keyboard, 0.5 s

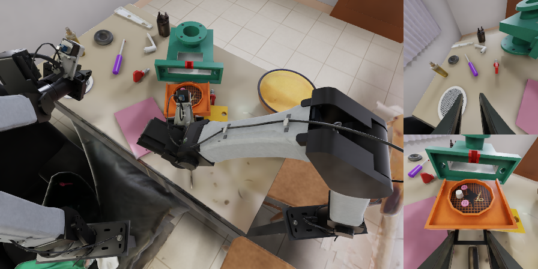R -22 525 325, 2 53 85, 100 -7 2, 52. L -327 467 447, 19 42 89, 89 31 -34, 30. Camera 605, 4 89 46, 100 -4 0

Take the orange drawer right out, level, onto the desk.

R> d33 f4 s25 k1 q17 j1 x40
